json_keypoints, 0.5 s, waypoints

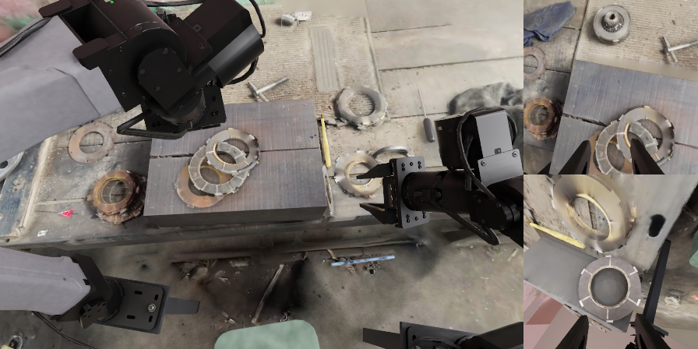R 235 -124 98, 25 57 -78, -88 -21 -43, 46. L 286 175 210, 44 26 -86, 38 -92 -8, 38. Camera 24 2 597, 40 11 -91, 14 -99 -5
{"right": {"points": [205.4, -192.7, 192.2, 264.2, -117.7, 112.3, 206.6, -131.3, 84.0]}, "left": {"points": [232.8, 143.9, 312.5, 296.9, 148.7, 207.2, 274.7, 201.8, 211.9]}}

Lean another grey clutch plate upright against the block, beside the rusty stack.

{"right": {"points": [222.8, -222.9, 215.6, 293.0, -144.9, 148.8, 236.2, -149.6, 115.9]}, "left": {"points": [240.4, 66.5, 270.7, 312.0, 92.0, 173.5, 277.1, 137.5, 176.6]}}
